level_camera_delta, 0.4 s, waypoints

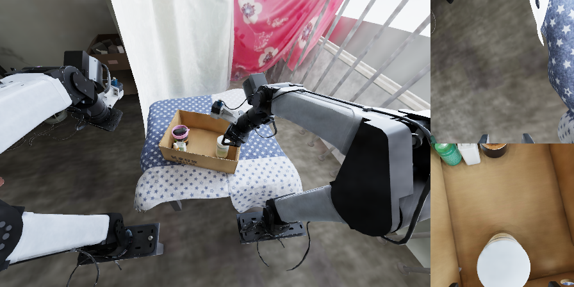R 64 434 357, -45 87 20, 40 0 92, 66. L -340 387 358, -32 86 40, 91 40 -13, 27. Camera 580, 3 80 59, 100 -4 0

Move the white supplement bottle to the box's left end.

R494541506499501500501 L500500500500500500501
